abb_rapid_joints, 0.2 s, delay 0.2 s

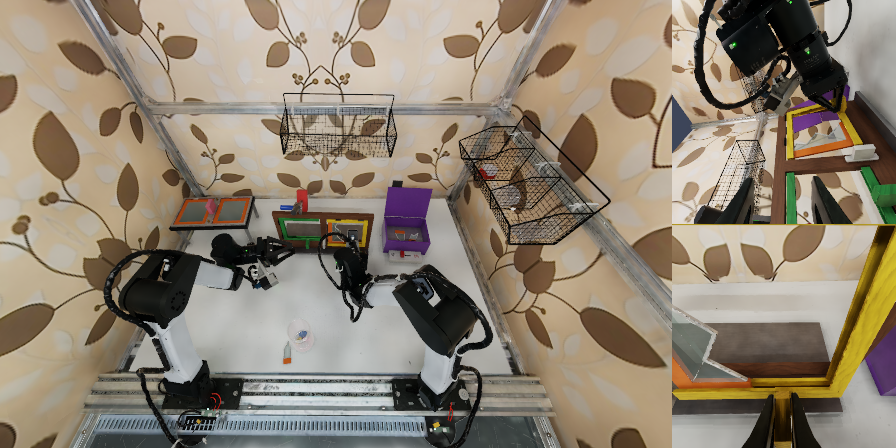R joints 38 107 47 33 37 16, 421 -105 83, 93 -4 -37, -3 -100 2, 10. L joints -8 114 44 77 74 93, 356 91 169, 13 -99 3, 18 -1 -98, 39. Camera -55 -54 801, 63 0 -78, 0 -100 0
T_ROB_R: MoveAbsJ [38.0,107.3,46.6,33.0,37.3,16.3], vmax, fine, tool0;
T_ROB_R: g_MoveTo 10.4;
T_ROB_L: MoveAbsJ [-7.8,113.5,43.8,77.0,74.4,92.5], vmax, fine, tool0;
T_ROB_L: g_MoveTo 38.5;

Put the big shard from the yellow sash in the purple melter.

T_ROB_R: MoveAbsJ [41.4,93.5,54.7,-8.0,34.2,30.3], vmax, fine, tool0;
T_ROB_R: g_MoveTo 6.4;
T_ROB_L: MoveAbsJ [-15.0,118.4,53.8,68.4,65.0,96.2], vmax, fine, tool0;
T_ROB_L: g_MoveTo 40.0;
